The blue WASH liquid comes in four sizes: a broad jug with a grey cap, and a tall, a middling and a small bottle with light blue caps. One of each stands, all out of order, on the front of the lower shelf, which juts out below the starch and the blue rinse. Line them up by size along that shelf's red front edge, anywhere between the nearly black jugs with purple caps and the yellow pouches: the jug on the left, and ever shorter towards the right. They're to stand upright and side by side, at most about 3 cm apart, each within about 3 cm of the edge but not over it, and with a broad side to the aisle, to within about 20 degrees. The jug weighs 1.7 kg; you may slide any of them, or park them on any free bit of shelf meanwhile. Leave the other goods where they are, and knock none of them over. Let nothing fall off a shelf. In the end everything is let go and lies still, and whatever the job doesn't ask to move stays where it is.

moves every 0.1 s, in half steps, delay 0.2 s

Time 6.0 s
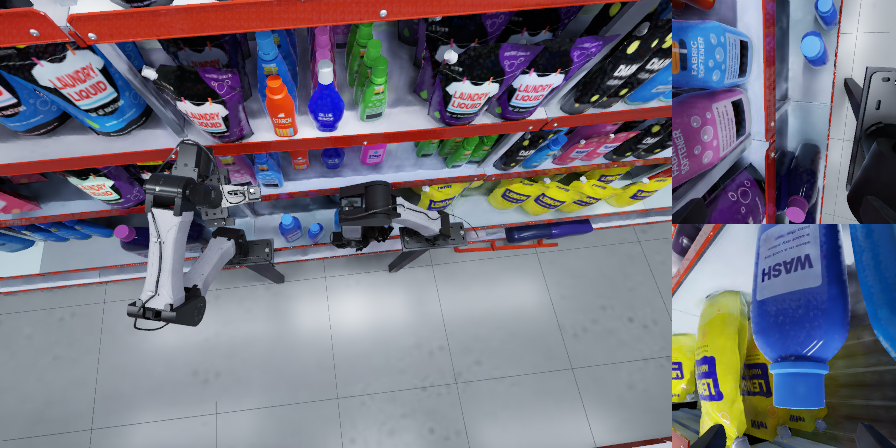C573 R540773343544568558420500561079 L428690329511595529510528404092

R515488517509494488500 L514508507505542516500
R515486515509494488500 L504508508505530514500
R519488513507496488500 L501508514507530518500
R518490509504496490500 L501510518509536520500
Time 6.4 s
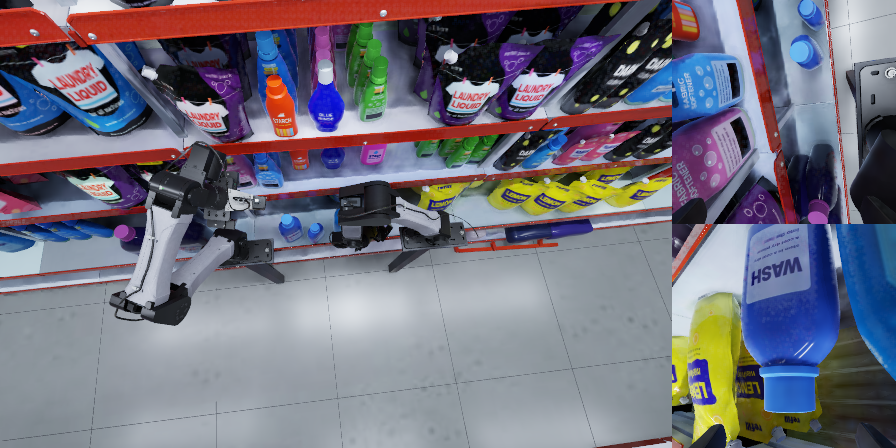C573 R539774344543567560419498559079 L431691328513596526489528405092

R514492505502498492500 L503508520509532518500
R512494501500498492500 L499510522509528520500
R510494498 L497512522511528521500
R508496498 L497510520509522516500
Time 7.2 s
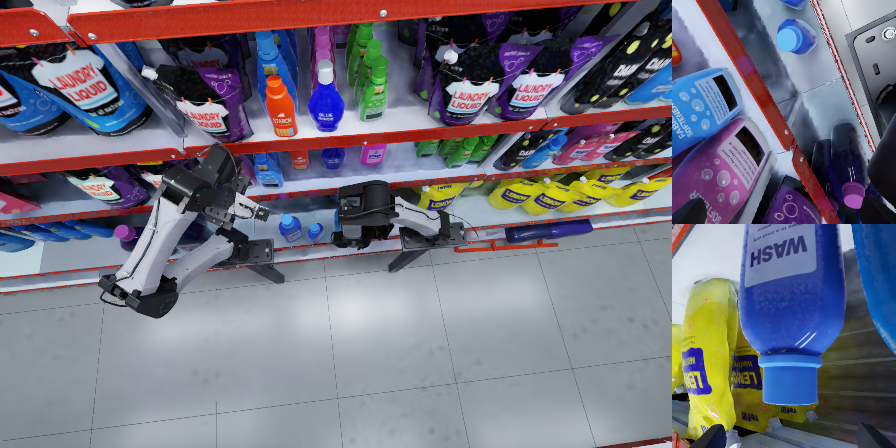C573 R540772345544564563418500557079 L432693329506597525462526411092

L499500512506504502500
L500500510504504502500
L500500508
hold
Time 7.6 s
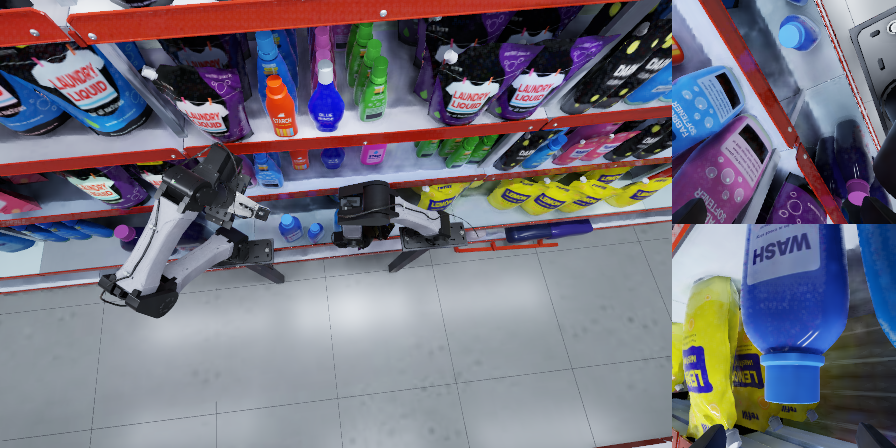C573 R541772345544564563418501557079 L432693330505596527460527412092

hold
hold
hold
hold
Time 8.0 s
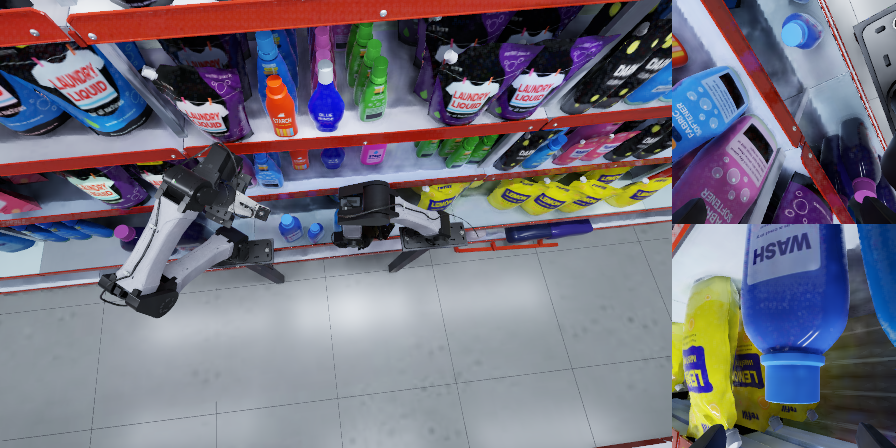C573 R541772345544564563418501557079 L432693331505596528458528413092

R500502504500496502500
R502504508500492502500
R501508514500488502500
R491512520502484508500
R485522529501488512500
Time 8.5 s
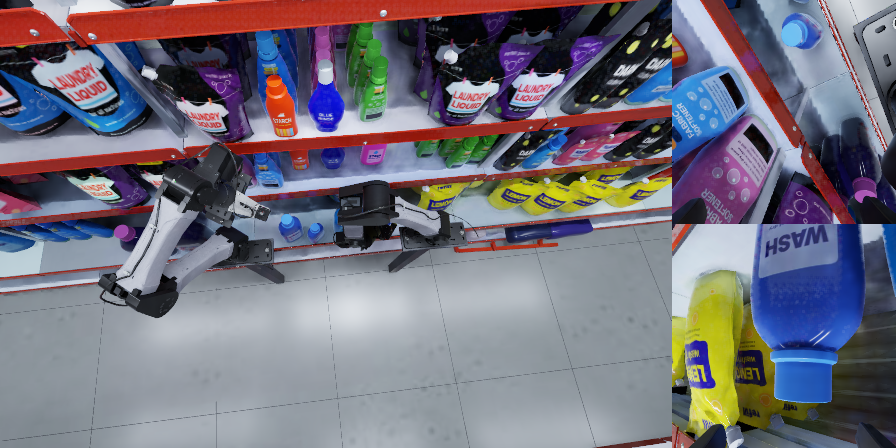C573 R544772345546563563417505556079 L432693331505596528458527413092

R482526533503492514500
R480528533503494514500
R481528529505494514500
R481522523505494512500
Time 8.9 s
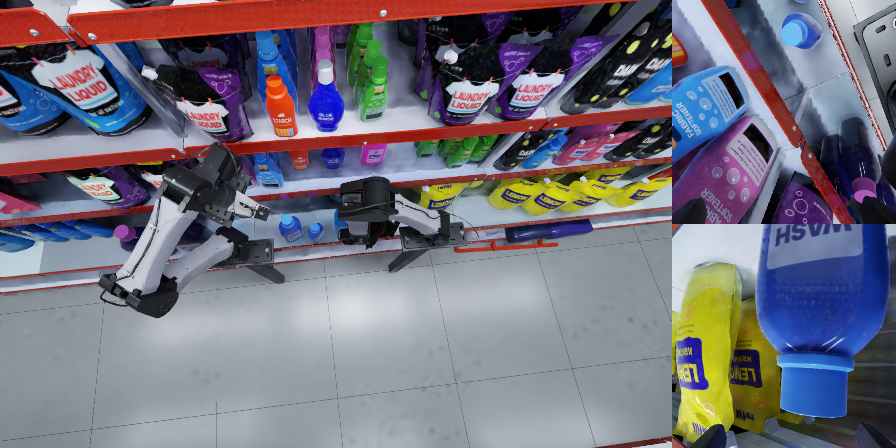C573 R546773348544563564415507552079 L432693331505596528459527413092

R479518521505496512487
R481518521505498512487
R483518521505498512493
R487518521505498512500
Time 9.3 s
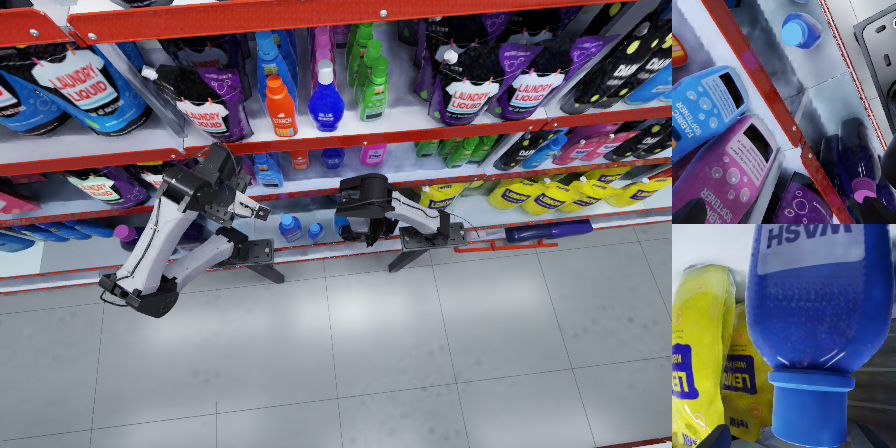C573 R546776351543564564414506551070 L432693331505596528459527413092

R487516519505498512500
R483512517505498512500
R479510513505498512500
R479508511505498512500
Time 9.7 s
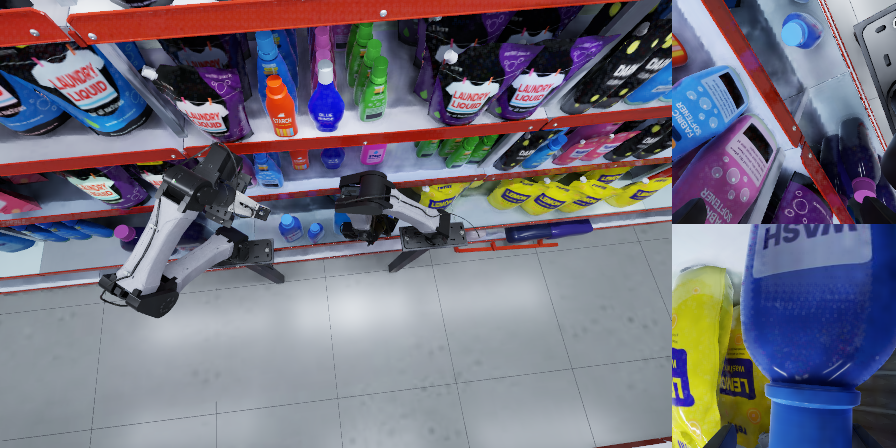C573 R547778352543564564414506551066 L432693331505596528459527413092

R481506511506498510500
R483506511506498510500
R483504511506500510500
R486504509506500508500
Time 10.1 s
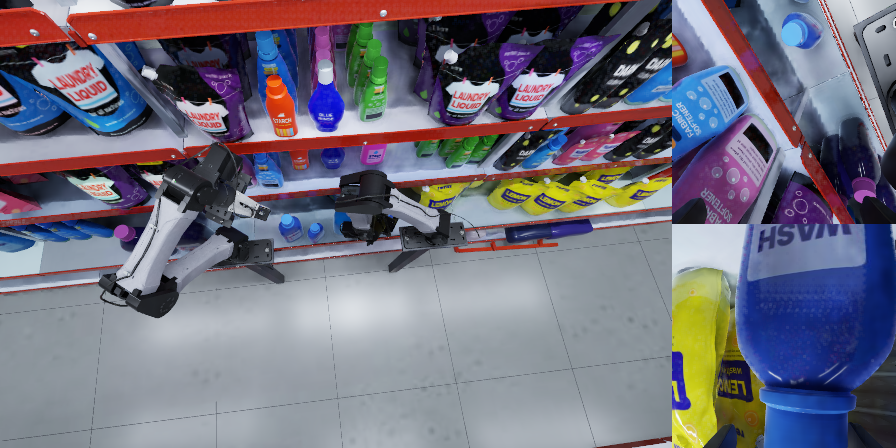C573 R547778353541564564414505550066 L432693331505596528459527413092

R490502506504500506500
R492502504
R494502502
hold
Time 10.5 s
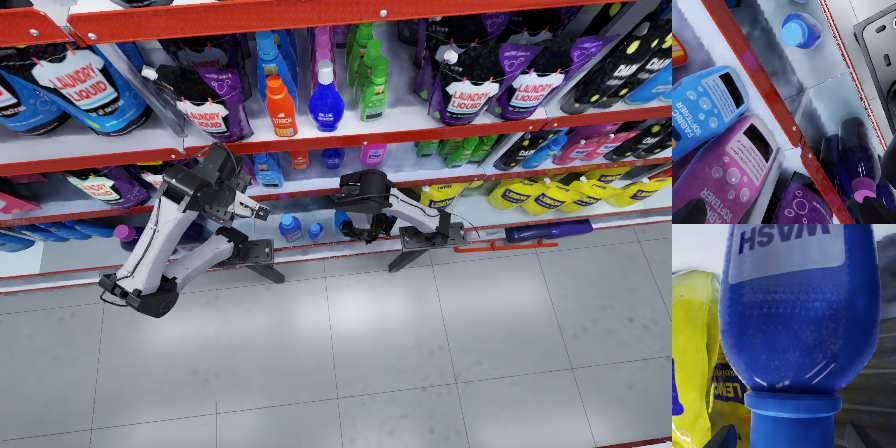C573 R545779354539564566413502550066 L432693331505596528459527413092

hold
hold
R500500500500500500460
R500500500500500500460
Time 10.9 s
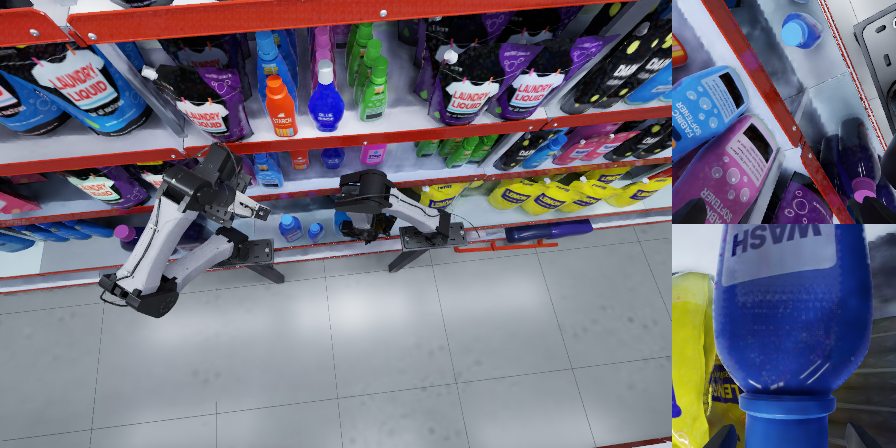C573 R545779354539564566413501550066 L432693331505596528459527413092

R500500500500500500460
R498500500500500500461
R498500500500500500461
R498500500500500500461
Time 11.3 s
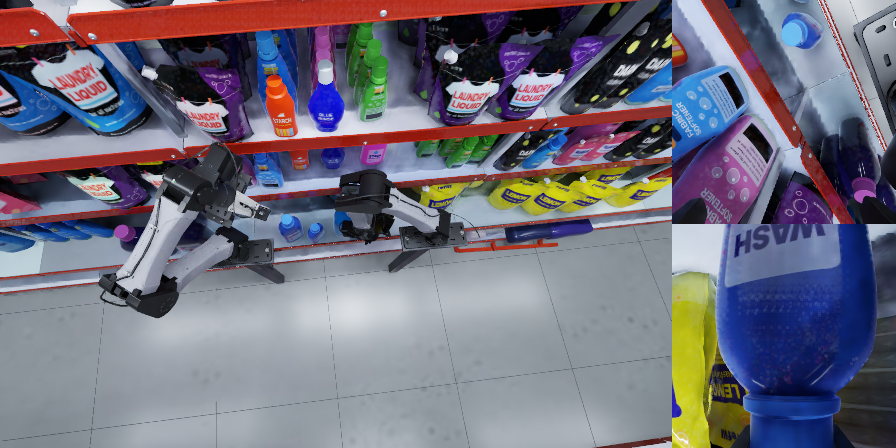C573 R545779354539564566413501550041 L432693331505596528459527413092

R498490500
R500478500
R498470500
R498462500
R500462500
R504464502
R510468502502498492490
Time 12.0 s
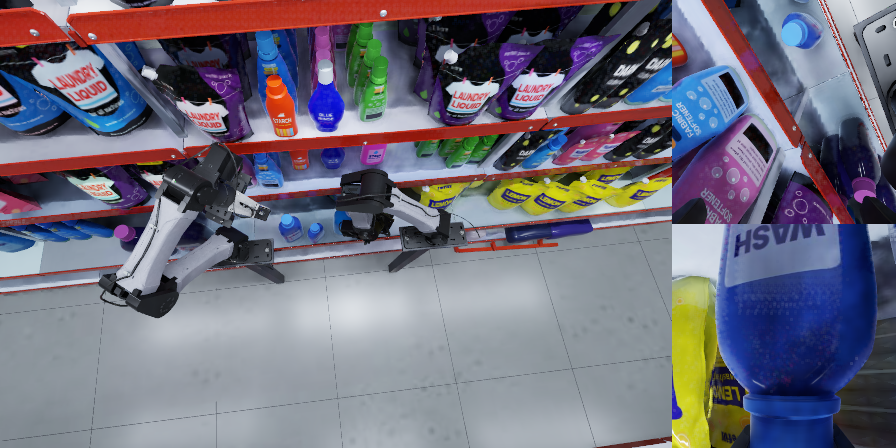C573 R544778353538566565414499551041 L432693331505596528459527413092

R516470503502498490490
R514468503504498490490
R514468503504498490490
R512472505504498492490
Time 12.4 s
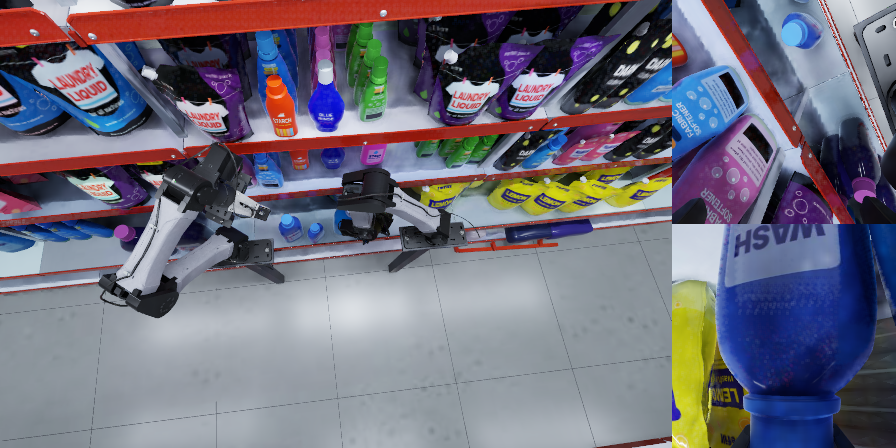C573 R543778353537567565414498551041 L432693331505596528459527413092

R510478504504498492490
R508486504504498494490
R506490504504498494490
R504494504
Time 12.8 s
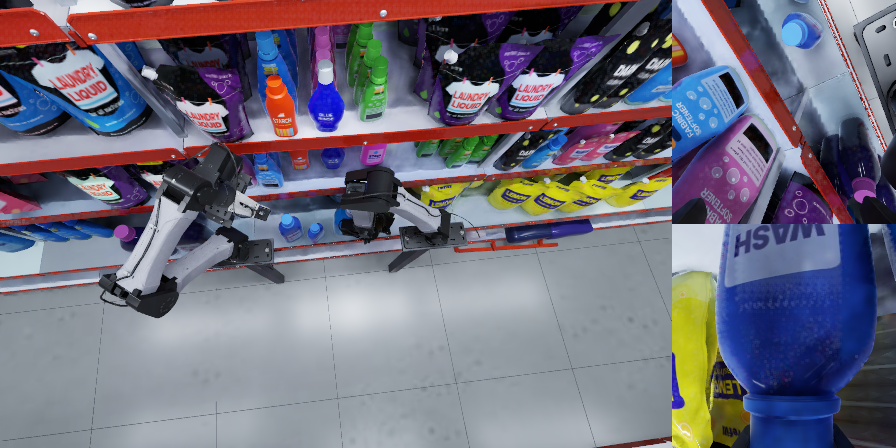C573 R544775353538566565414500551041 L432693331505596528459527413092

R500496502
hold
hold
hold
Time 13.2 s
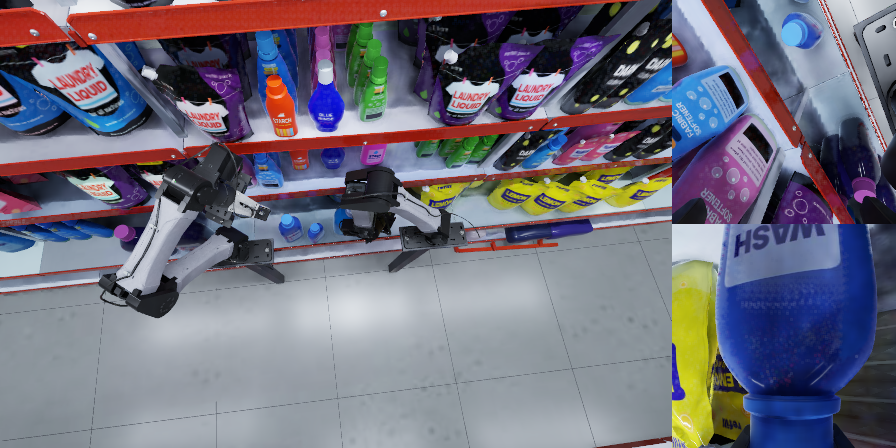C573 R545774354539564566413502550041 L432693331505596528459527413092

hold
R501500512500496502490
R503500524500490502490
R502502536500484502490
R494504544500480504490
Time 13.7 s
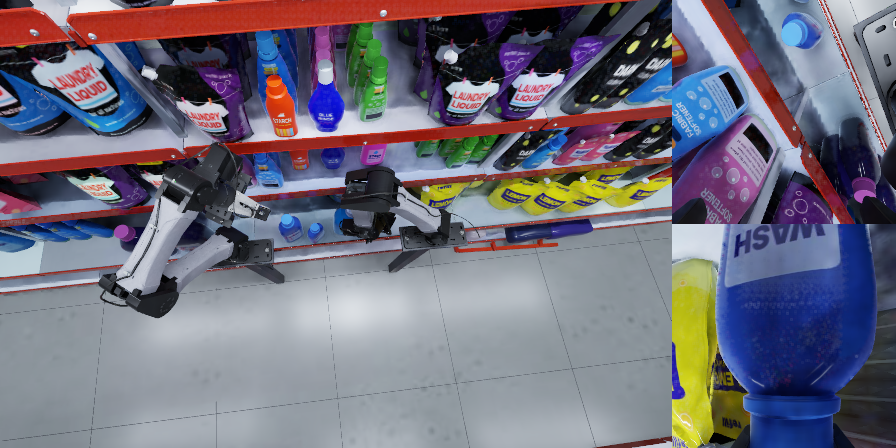C573 R546773354539564566413502550041 L432693331505596528459527413092

R480508545502476508490
R468508544503476512490
R460508544505476514490
R458508542505480514490
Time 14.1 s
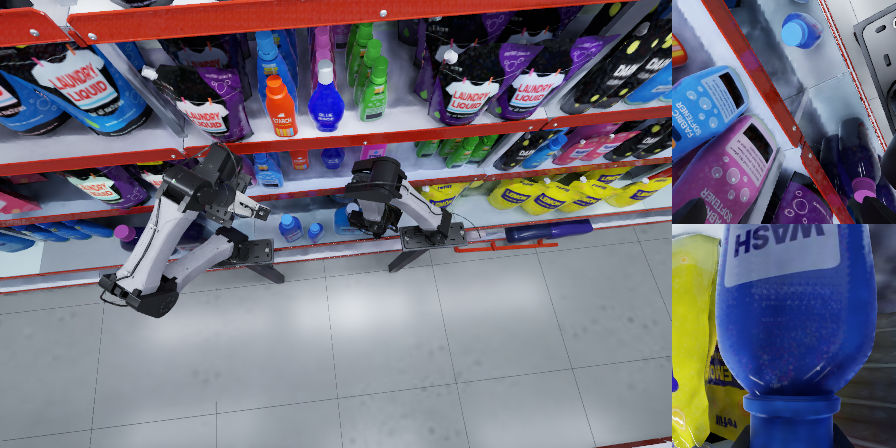C573 R552773358538564566411508544041 L432693331505596528459527413092

R460510540507484514490
R464510536507486514490
R468510530507488512490
R475516523506492510490
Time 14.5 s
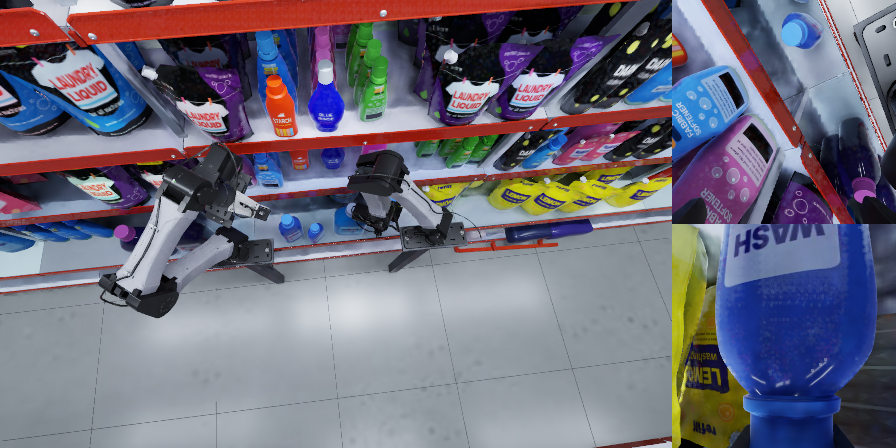C573 R550774362533565568408507538041 L432693331505596528459527413092

R479522517506494508490
R481526515506496508490
R479522515506496510490
R475516519507498512490
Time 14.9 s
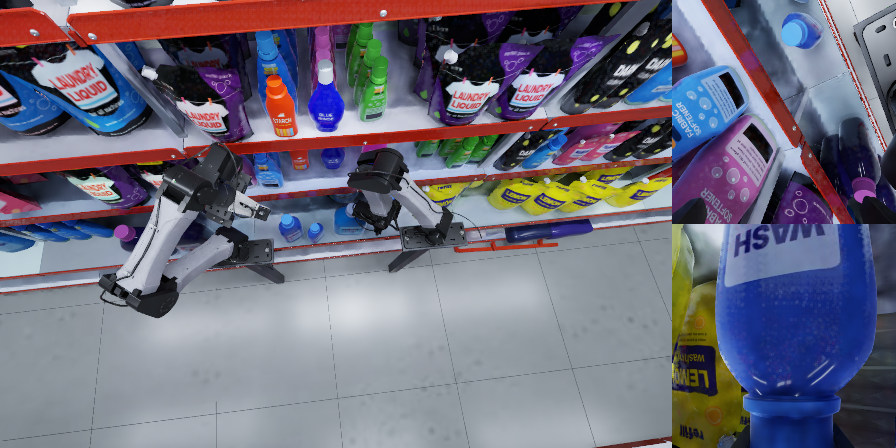C573 R549775364531565569407507535041 L432693331505596528459527413092

R471512519507498516490
R471510519507498514490
R473510517507498514490
R475510515507498512490
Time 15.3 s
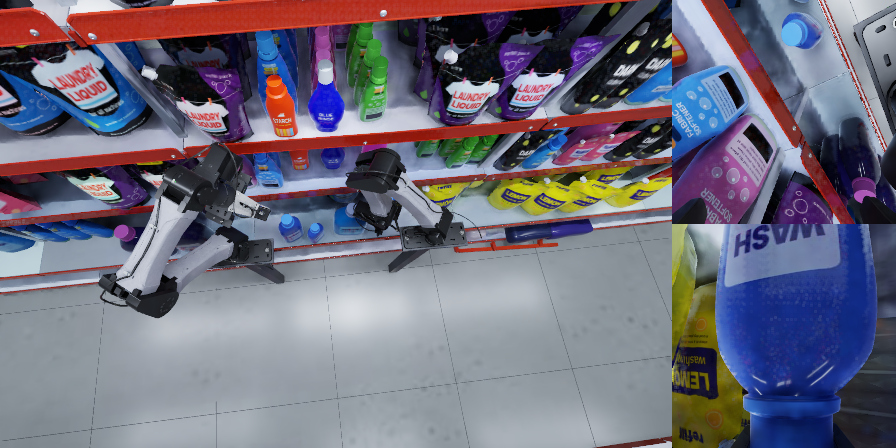C573 R550776364531565569406507534041 L432693331505596528459527413092

R475508515507498512490
R475504513507500514490
R475500513507500514490
R479498511505500512490
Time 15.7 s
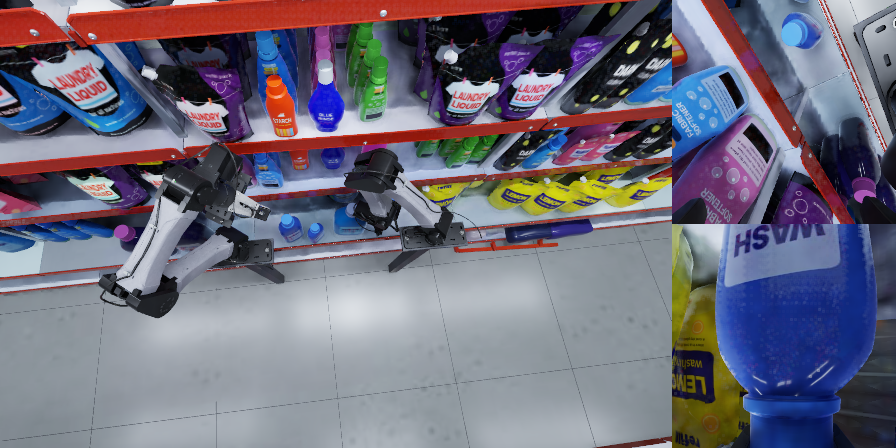C573 R549777364530565570406507534041 L432693331505596528459527413092

R486500507504500508490
R494500504
hold
hold
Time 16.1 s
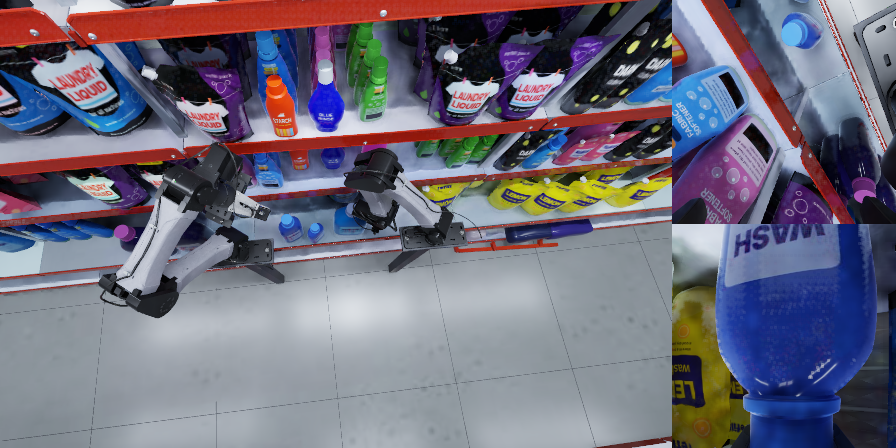C573 R547777366526565571406501534041 L432693331505596528459527413092

hold
R502504498
R502510498
R502512496498500500526
R498510494496500500526
R491484488498500502531
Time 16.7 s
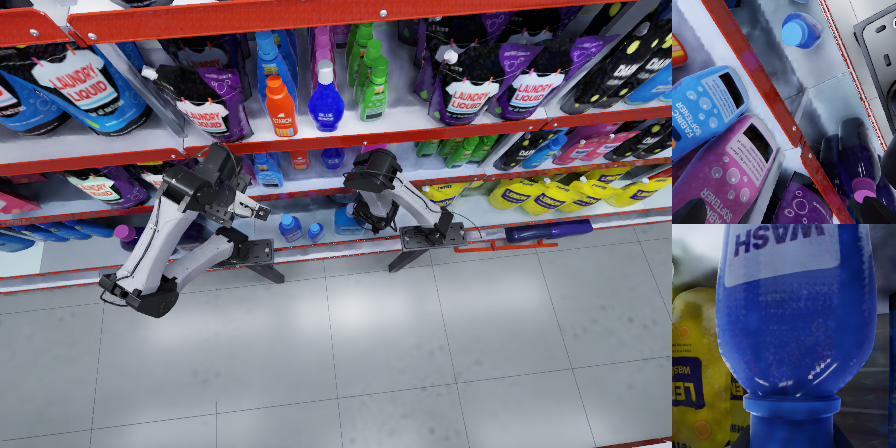C573 R547778366527565571406502534041 L432693331505596528459527413092

R483470473494500504509
R480450457492500504505
R483440443490500502500
R488434421488496495500
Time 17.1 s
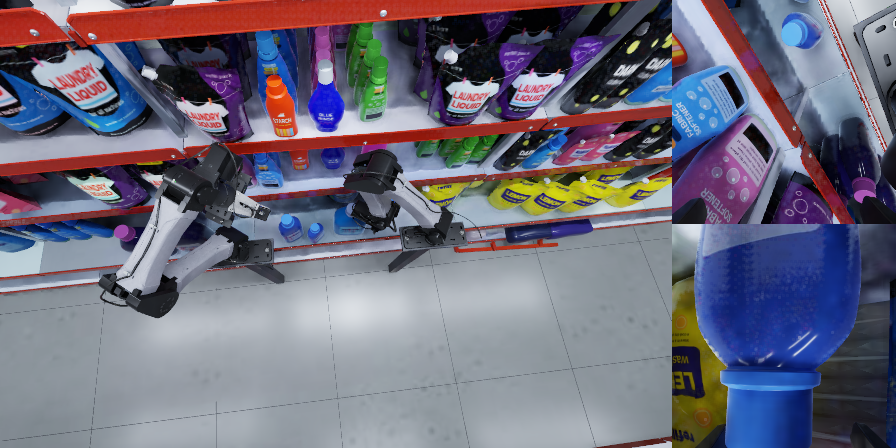C573 R545774366526561575406499534073 L432693331505596528459527413092

R493434408486494491500
R475430403491486490500
R456428410496484490500
R454448426497486488495
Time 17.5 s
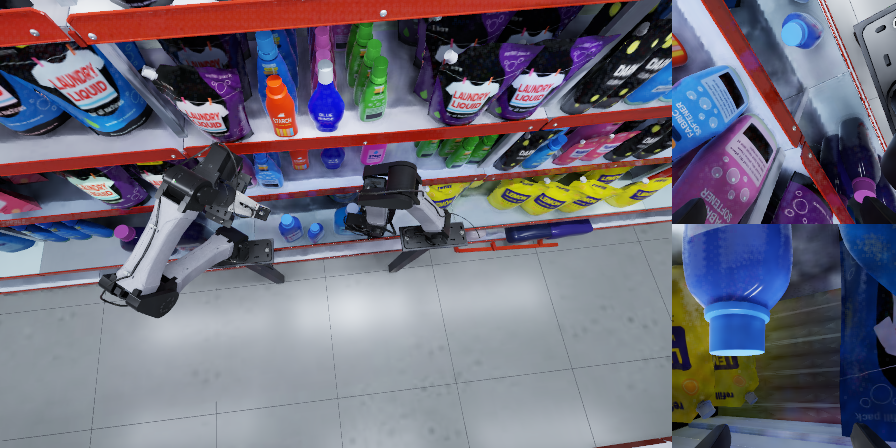C573 R536762357516560578403494525073 L432693331505596528459527413092

R461468440497490486495
R466482450495492484500
R488492463495496484500
R484512461493494482500
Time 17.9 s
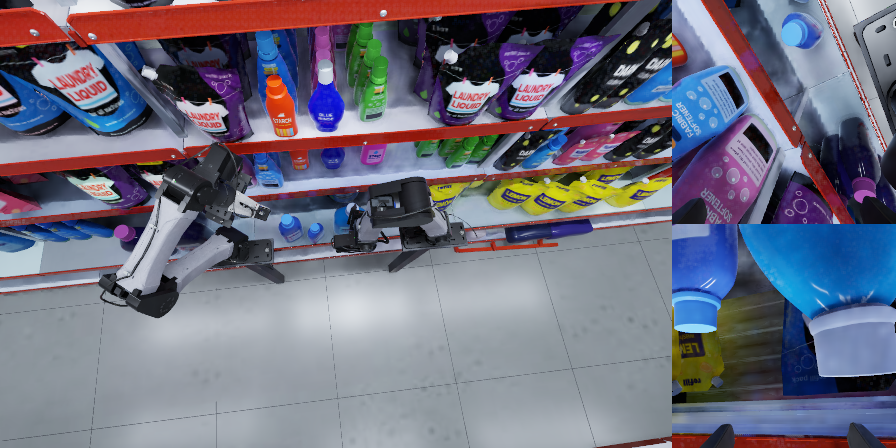C573 R522754347504557582401490512069 L432693331505596528459527413092

R480530459491492478500
R462540454491490478500
R474530461489492481500
R474534461489492481500
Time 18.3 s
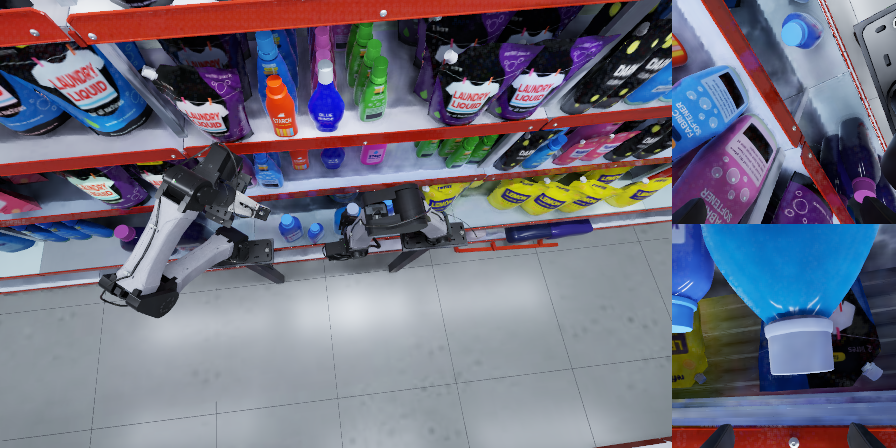C573 R513754343501556583401491507069 L432693331505596528459527413092

R474540463491492480500
R458554456491488478500
R476544463491490480500
R476542465491490480500
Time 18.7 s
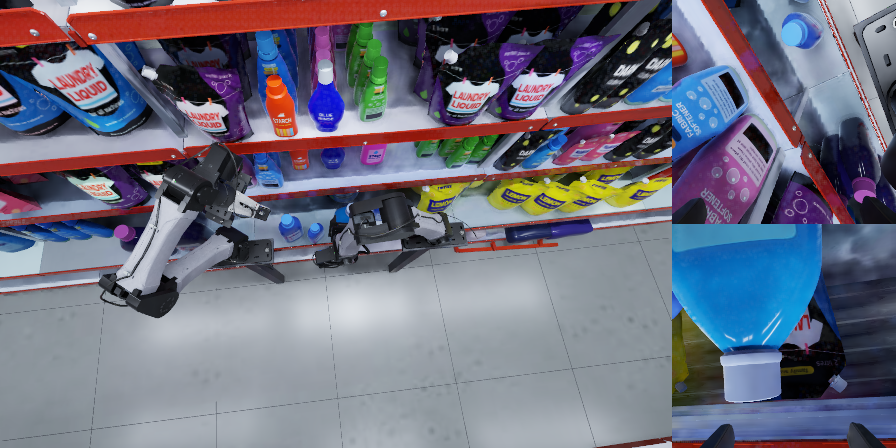C573 R504759338497556583400491502069 L432693331505596528459527413092

R470546466493490480500
R452556460493488482500
R470546464493490482500
R474546467493488480500
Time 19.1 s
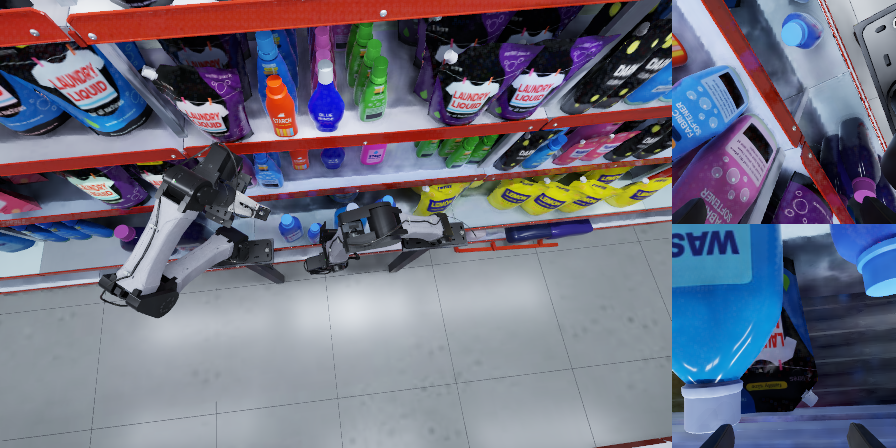C573 R495764335493555583400492497069 L432693331505596528459527413092

R474548469493486480500
R468552466493486482500
R472550467493488484500
R480540469491490486500
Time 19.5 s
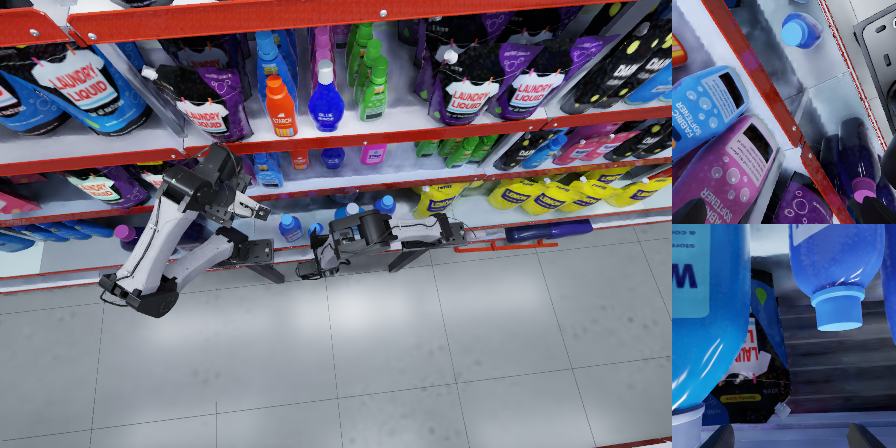C573 R487770332490554583401495491069 L432693331505596528459527413092

R485538477491492488500
R493538486491494488500
R494540490491494490500
R496540492491496490500
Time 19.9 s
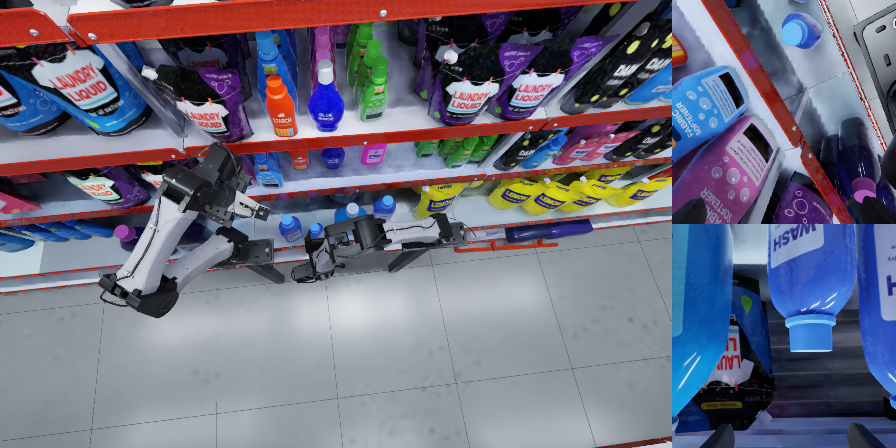C573 R482773330487553584401498486069 L432693331505596528459527413092

R494538490488496491500
R492536492488498491500
R494536496488498493500
R496534496488498491500
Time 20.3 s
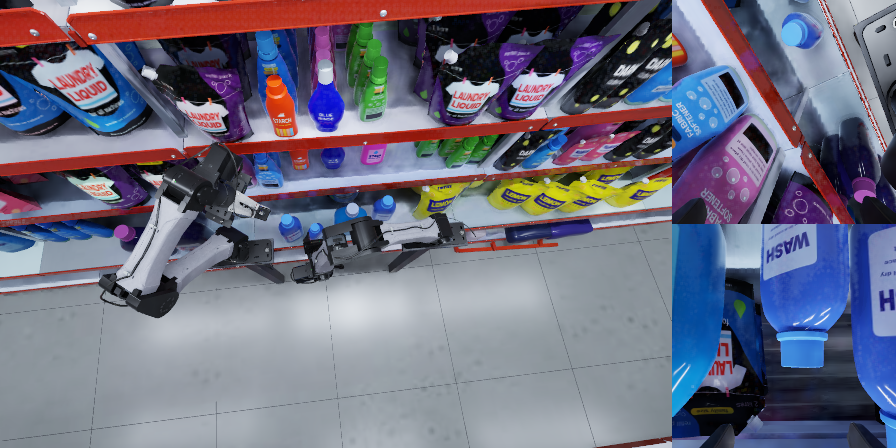C573 R480776330486553584401499483069 L432693331505596528459527413092

R502532494488498491500
R504528490488500491500
R505526488488500493500
R505524488488500493500
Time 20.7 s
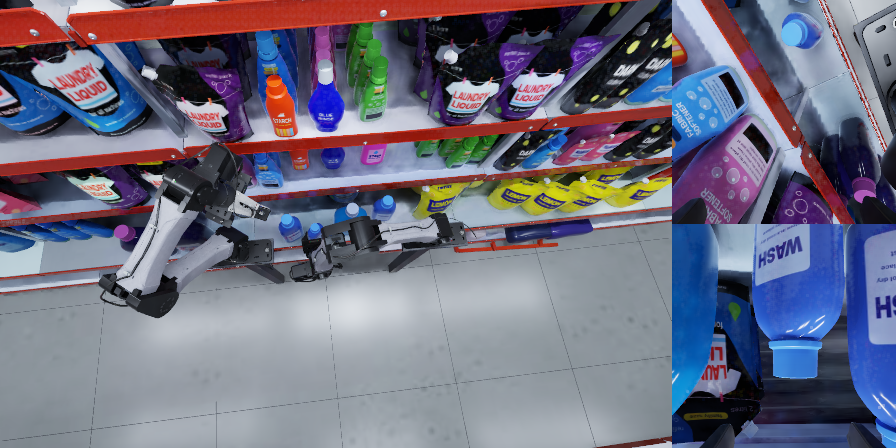C573 R479778331485553583402499483069 L432693331505596528459527413092

R507524488488500491500
R508524490488500491500
R508520490488500493500
R508514492490500494500
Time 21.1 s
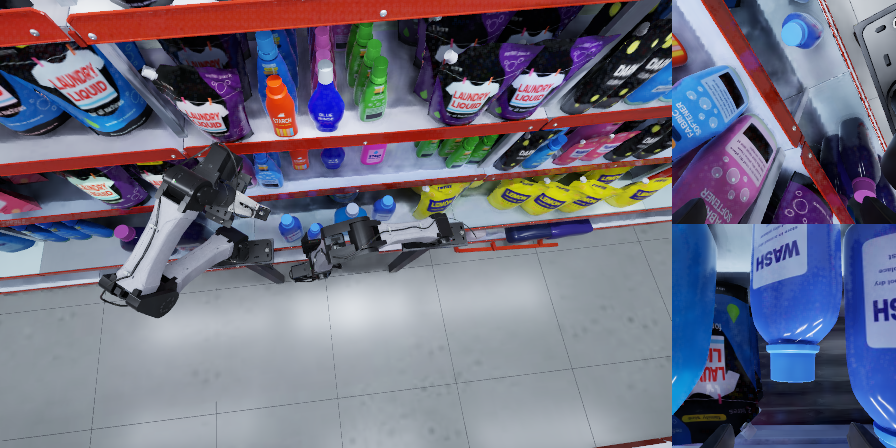C573 R478779331485553583402500482069 L432693331505596528459527413092

R508510494494500496500
R506506498
R506502500
R506500500
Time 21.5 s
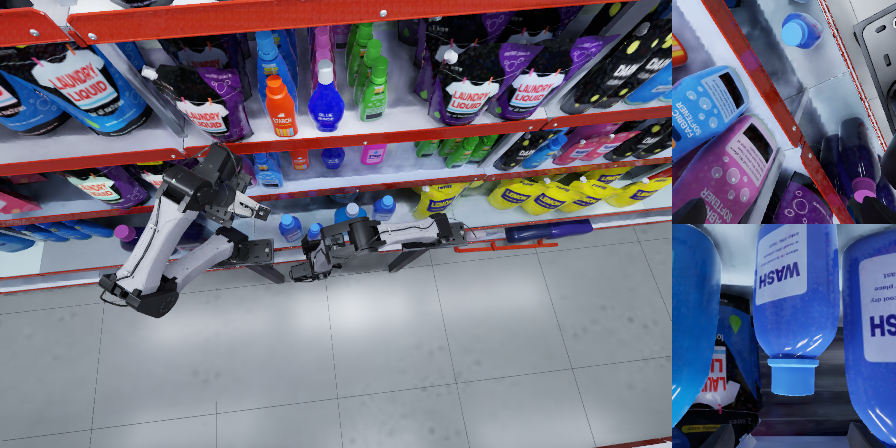C573 R479780330486557581402500482069 L432693331505596528459527413092

R506500500
R504500502
R504500502
R504500502
R504498502
R504498502
R504498502
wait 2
R500500506502496498500
R498502510500492498500
R491504514500488500500
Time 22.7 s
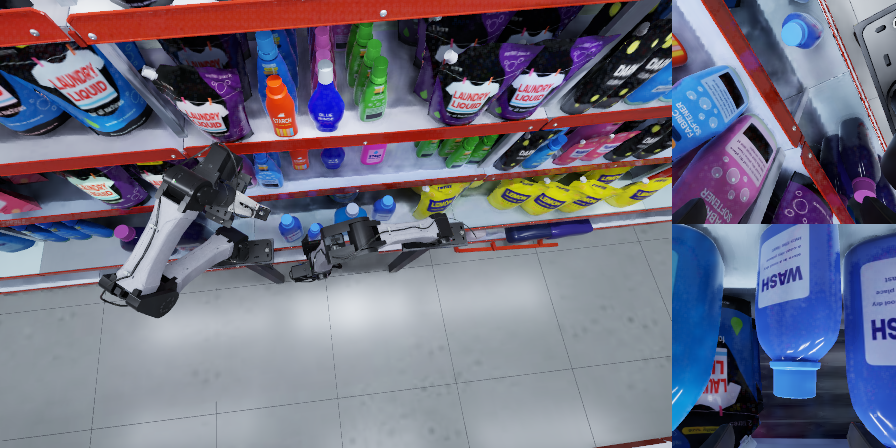C573 R479781330486558580402501482069 L432693331505596528459527413092

R477502517500484508500
R461502520497488514500
R451502522497492516500
R445500521497496518500
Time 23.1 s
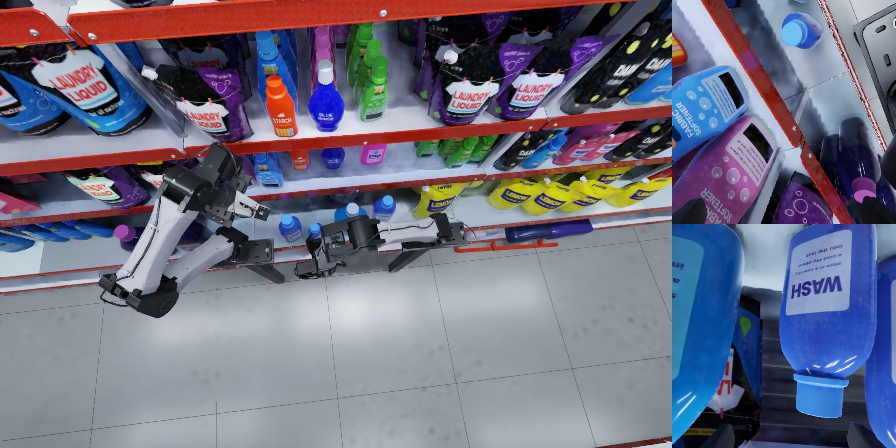C573 R483783333487558580403510477069 L432693331505596528459527413092

R451502518497496518500
R459504510497496516500
R464506506497498516488
R468506508497498514488
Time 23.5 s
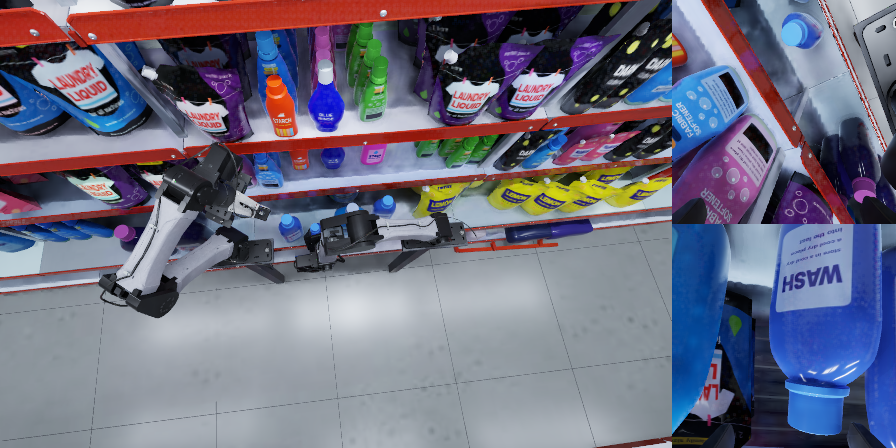C573 R480784337484558580404508475069 L432693331505596528459527413092

R469508511497500514494
R467506512497500514500
R467506510497500514500
R468502506497500514500
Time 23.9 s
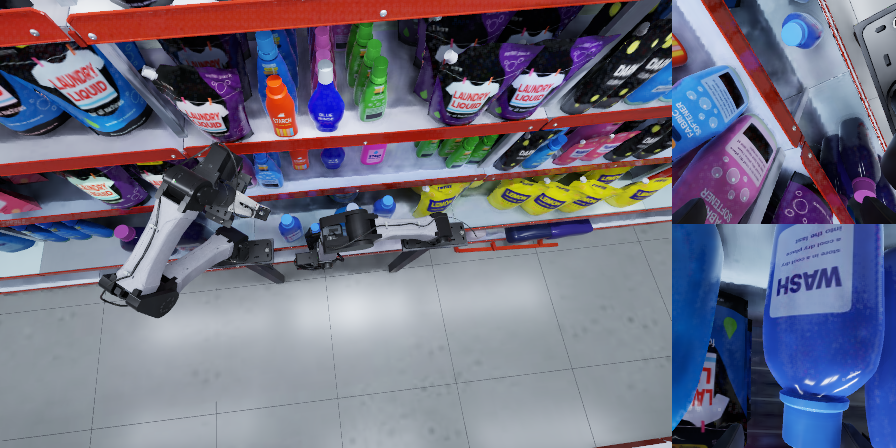C573 R479786338483558580404508474058 L432693331505596528459527413092

R470500503497500514500
R470498501495500514500
R472498499495500514500
R472498499495500514500
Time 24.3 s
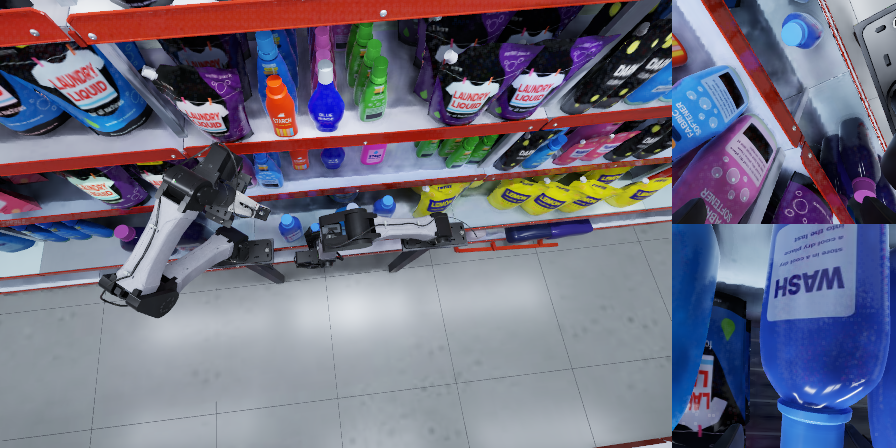C573 R479787340483558580404508474058 L432693331505596528459527413092

R472498499495500514500
R474498499497500514500
R478498497498500510500
R486498497498500506500
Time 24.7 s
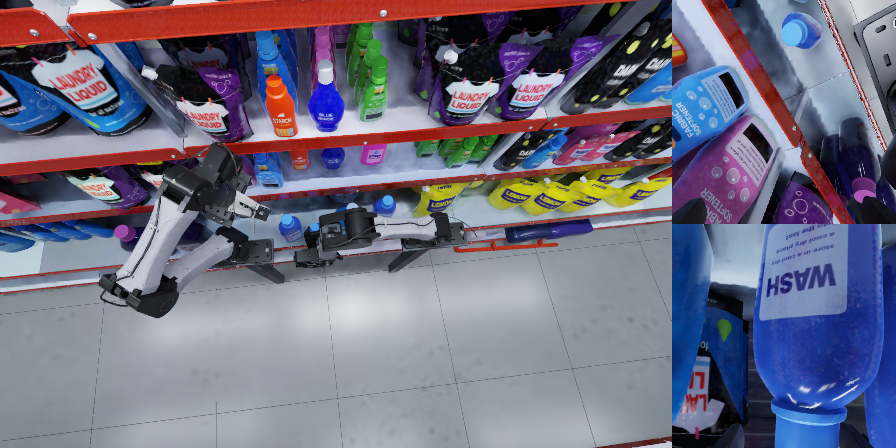C573 R478787340482558580404506474058 L432693331505596528459527413092

R492498498
hold
hold
hold
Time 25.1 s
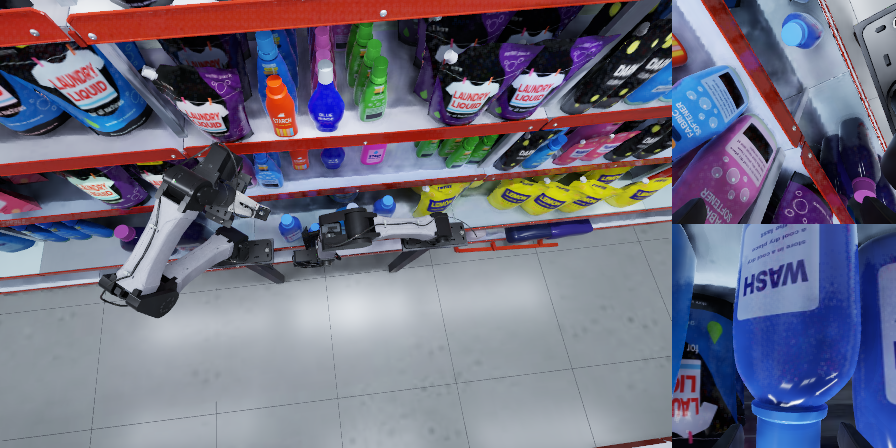C573 R476787340480558579403503474058 L432693331505596528459527413092

R500498500500500500460
R500498500500500500460
R500498500500500500462
R500498500500500500468
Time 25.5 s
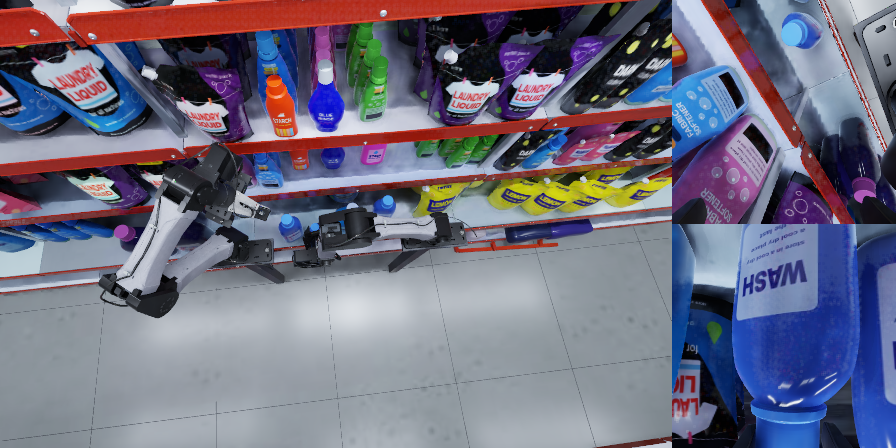C573 R476787339480558579403502474036 L432693331505596528459527413092

R500498500500500500468
R500498500500500502468
R500488500
R500476500
R502468500
R502460500
R498460500
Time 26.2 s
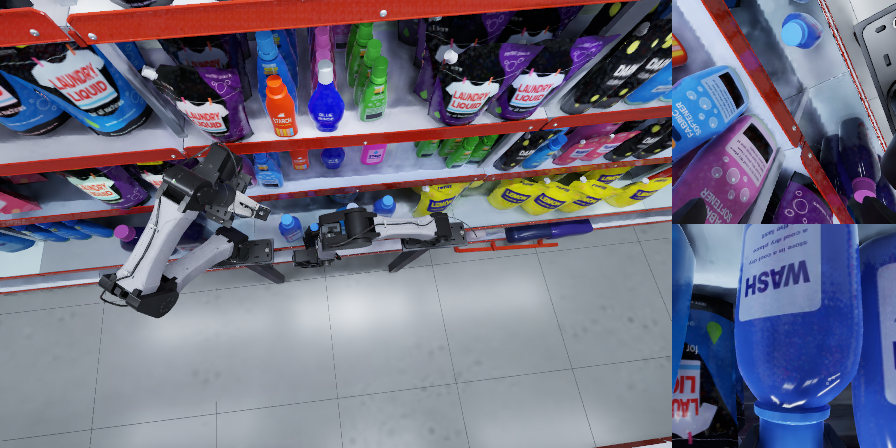C573 R476787340480558579403502474033 L432693331505596528459527413092

R494462500
R490460502
R490460502
R490460502
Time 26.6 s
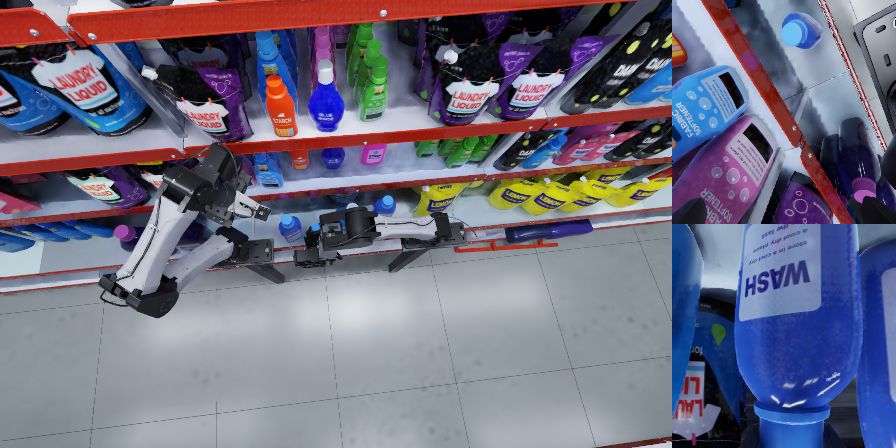C573 R477787339480559578404503474033 L432693331505596528459527413092

R490460502
R490464502
R490472504506502502490
R498486504
R504494504506502498490
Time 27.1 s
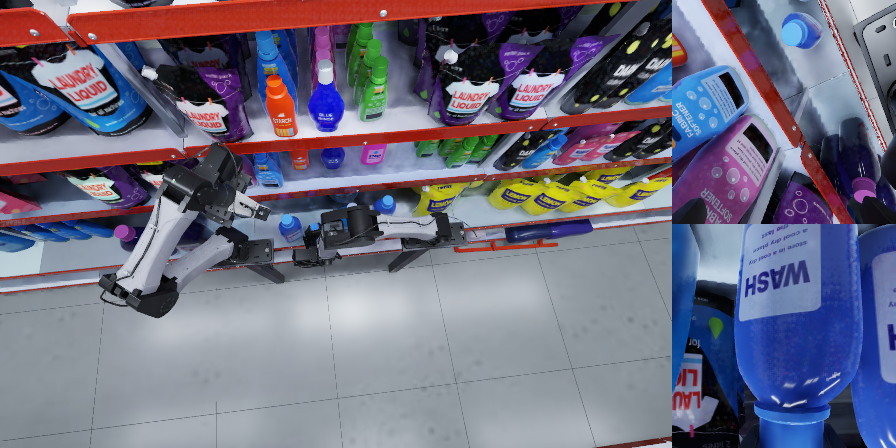C573 R476783339479560577404501474033 L432693331505596528459527413092

R502496504
R498496504
R496496502
R496498500
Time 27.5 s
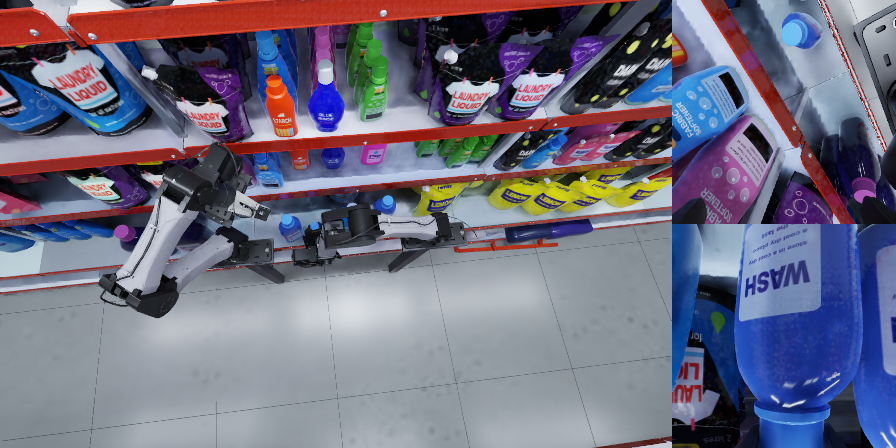C573 R476782339481559578404503474033 L432693331505596528459527413092

R496500500
R494502500
R496502500
hold
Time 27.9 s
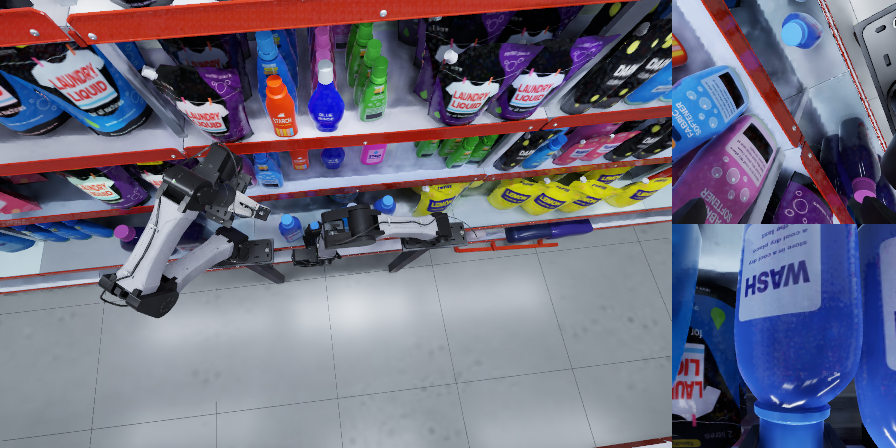C573 R476781340481558579403503474033 L432693331505596528459527413092

R502504498
R504504500
R504504500
R529506487500508498490
R555506473500516496490
R576504456500524494490
